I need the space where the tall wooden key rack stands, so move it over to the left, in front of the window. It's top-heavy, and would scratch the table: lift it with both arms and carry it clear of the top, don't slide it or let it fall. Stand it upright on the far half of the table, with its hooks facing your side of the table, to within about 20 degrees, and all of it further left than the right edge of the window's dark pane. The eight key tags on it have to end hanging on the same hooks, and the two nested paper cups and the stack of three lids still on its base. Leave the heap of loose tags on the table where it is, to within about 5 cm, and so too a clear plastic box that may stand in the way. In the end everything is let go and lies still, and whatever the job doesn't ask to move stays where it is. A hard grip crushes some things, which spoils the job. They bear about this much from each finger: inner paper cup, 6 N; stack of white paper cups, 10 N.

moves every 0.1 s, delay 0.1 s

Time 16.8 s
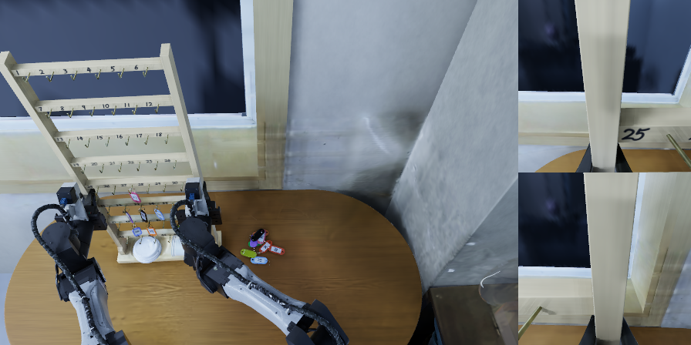C554 R462719393496498600600498504014 L395723392496500600600498504014

R503521501495502500490 L502514504
R502519501495502500490 L502512503
R502514502496502500490 L501506502
R502512502497501500490 L501503501
R502511502497501500490 L501504501
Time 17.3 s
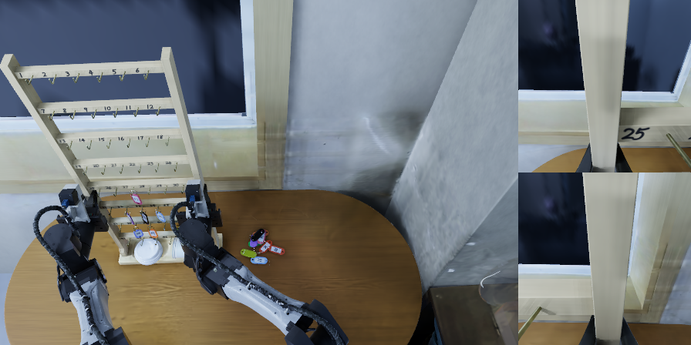C554 R463722393497499600600498503014 L395726393497500600600498503014

R501510501497501500490 L501503501
R500508500 L501503501
R500507500 L501503500
R500506501 L500503500
R500505501 L500503500
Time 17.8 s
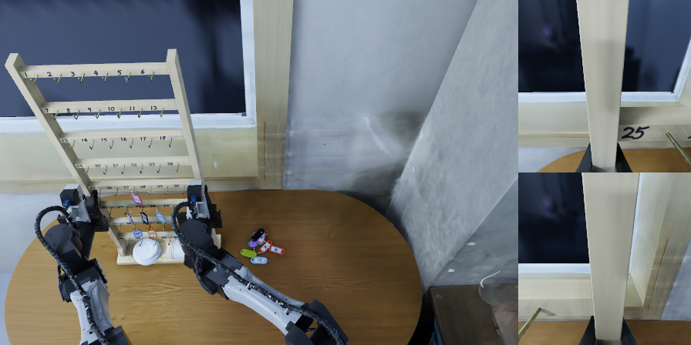C554 R463723393497501600600500503014 L395726393497499600600500503014

R500505501 L500503500
R500505500 L500503500
R500505500 L500503500
R500505501 L500503500
R500505501 L500503500
R500504501 L500503500
R499504500 L500503500
R500505500 L500503500
R500504500 L500503500
R500504501 L500503500
R500504501 L500503500
R500504500 L500503500
R500504500 L500503500
R500504500 L500503500
R500504501 L500503500
R500504500499500498540 L500503500498500499540
R500504500499500498540 L500503500498500499540
R498503500500499497532 L499503500498500500532
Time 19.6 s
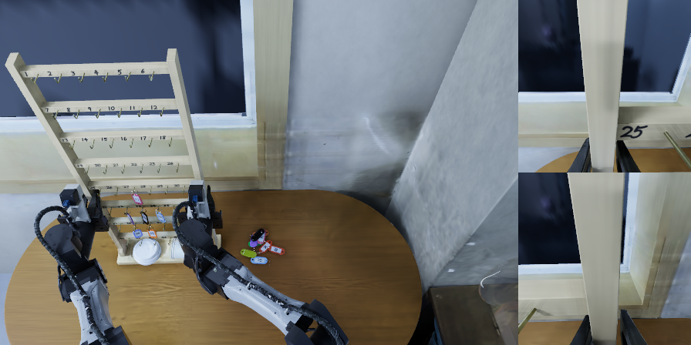C554 R464724393500501600600502500037 L395726393498499600600498502038

R494501500500496495505 L497503500498499501505
R493500500500495495500 L497503500
R493500500501495495500 L496502500
R494500500501496496500 L496501500
R495499499501497497500 L497500500
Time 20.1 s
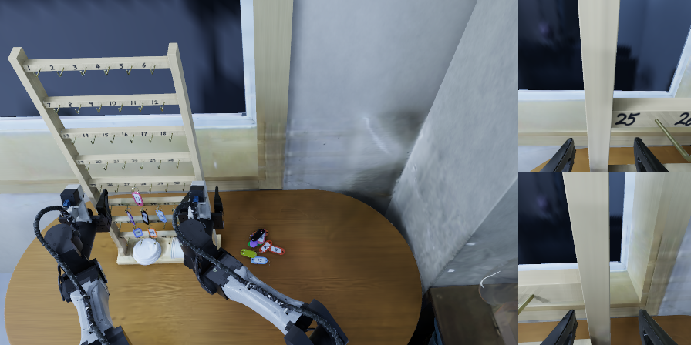C554 R464724393500502600600500500055 L396727393499501600600497501056

R497497498 L497497499
R499495497 L497496498
R500493494 L497494495
R501490491 L498491491
R502489485 L500490485
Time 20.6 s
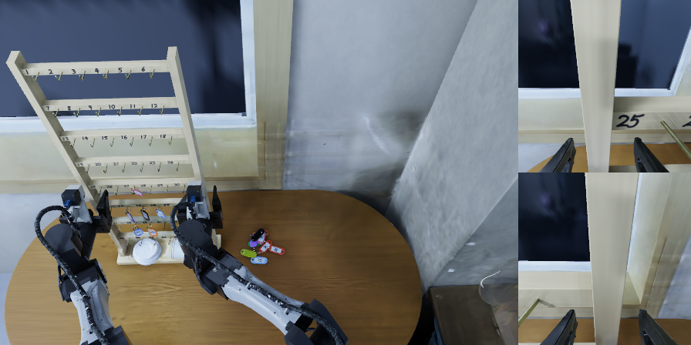C554 R463724393499502600600498501055 L396728393499503600600498501056

R502488478 L500488479
R504487469 L501490470
R507479462502501503500 L502495465
R511473454496502505500 L503500459494500499500
R513471450491503506500 L503502454487501499500
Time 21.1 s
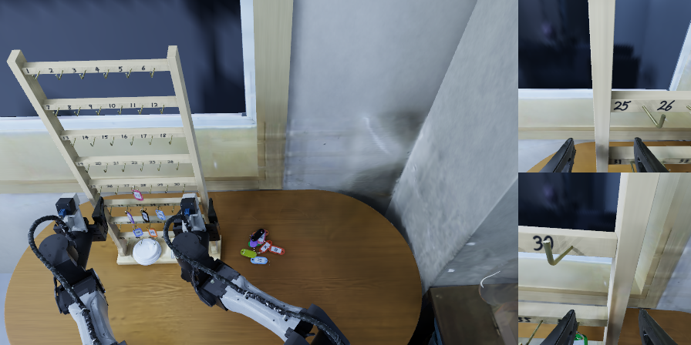C554 R460728384496506600600493505055 L395725383497502600600499503056

R515476447484504505500 L505503451480501499500
R516483446479505504500 L506507449476502498500
R517489452478505502500 L507510456476503497500
R520496456479505500500 L508514460477503496500
R523501466483506498500 L509518469480503495500
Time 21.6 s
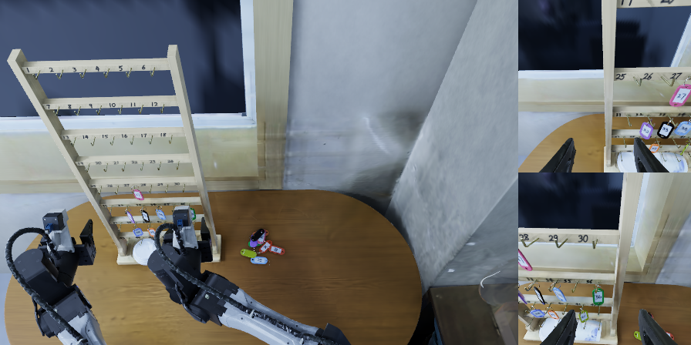C554 R459721366494527596600500507055 L394721365495524597600502505056

R521504474486505498500 L510517476484503495500
R516505483491505498500 L509511484490503496500
R511507489494503498500 L507505490495502498500
R507507493497503498500 L505500494
R504504495 L503496496
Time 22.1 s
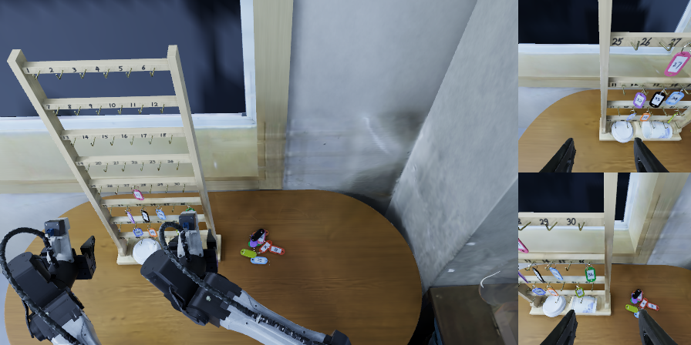C554 R463721361497537593600499504055 L396727359498538592600498503056

R503502496 L502494497
R502500496 L502493497
R502497497 L501493498
R503496499 L501494498
R503496501 L501496500
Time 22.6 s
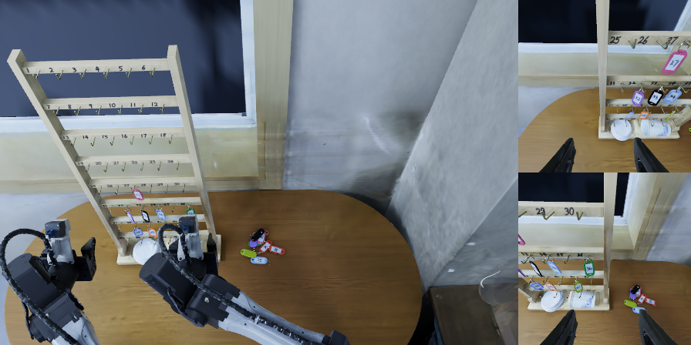C554 R463722359498539592600498503055 L396726359498538593600499503056

R503497501 L500498500
R502497501
R502498501
R501498500
hold
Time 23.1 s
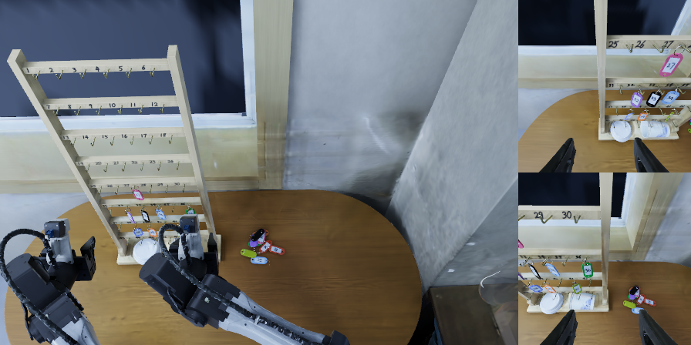C554 R464722360499538592600498502055 L396725358498537593600499502056

hold
hold
hold
hold
hold
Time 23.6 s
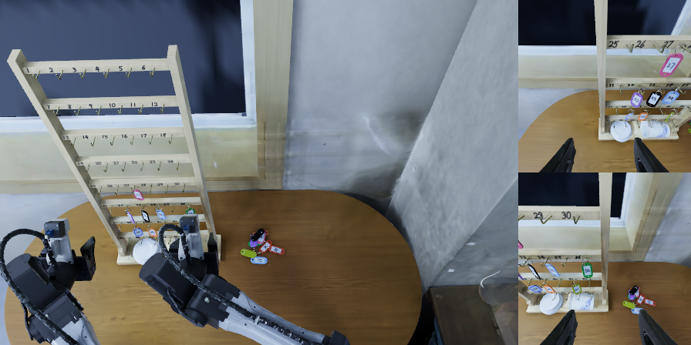C554 R464722360499538593600498502055 L396725358498537593600499502056

hold
hold
hold
hold
hold
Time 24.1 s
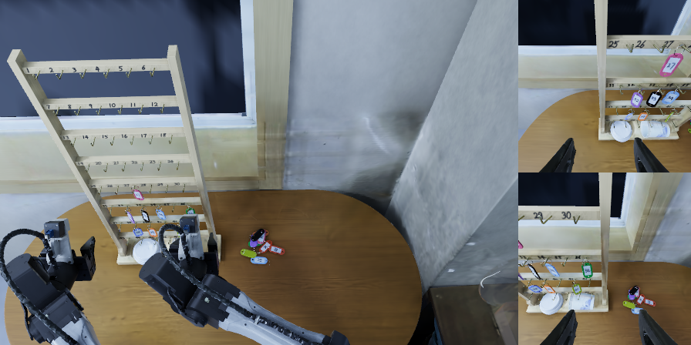C554 R464722360499538593600498502055 L396725358498537593600499502056

hold
hold
hold
hold
hold
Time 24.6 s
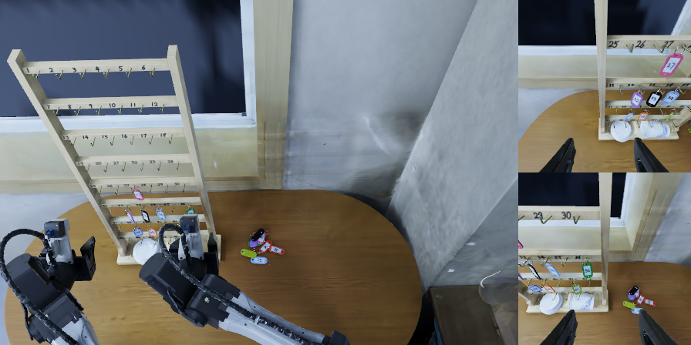C554 R464722360499538593600498502055 L396725358498537593600499502056

done
